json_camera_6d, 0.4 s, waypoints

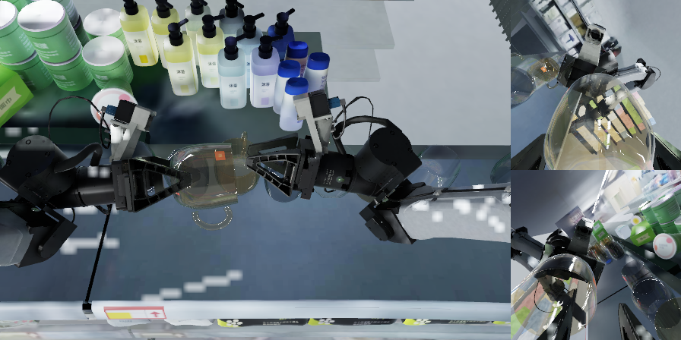R -1 -20 586, -98 -18 -2, 5 -41 91, 44. L -95 10 551, 100 -9 1, 2 5 -100, 91. Camera 709, 2 -49 -87
{"right": {"position": [-0.001, -0.020, 0.586], "rotation": [0.171, -0.894, -0.415, 0.052, -0.412, 0.910], "gripper": 0.044}, "left": {"position": [-0.095, 0.010, 0.551], "rotation": [-0.086, -0.995, -0.055, 0.017, 0.053, -0.998], "gripper": 0.091}}

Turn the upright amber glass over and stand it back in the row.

{"right": {"position": [-0.056, -0.016, 0.586], "rotation": [0.176, -0.896, -0.408, 0.059, -0.404, 0.913], "gripper": 0.043}, "left": {"position": [-0.095, 0.008, 0.549], "rotation": [-0.089, -0.994, -0.062, 0.014, 0.061, -0.998], "gripper": 0.068}}
